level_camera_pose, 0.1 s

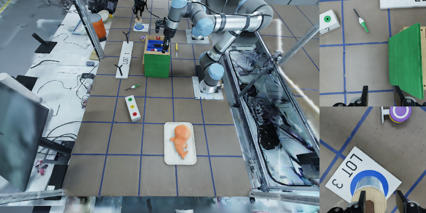R -201 849 1598, 0 100 0, -80 0 -60, 44. L 48 643 806, -22 98 0, 4 1 100, 40. Camera 1014, 3 87 48, 100 -3 0
R450712649500600500420500440044 L512661452478598500504501600040

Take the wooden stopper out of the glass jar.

R445716664500600500424500435044
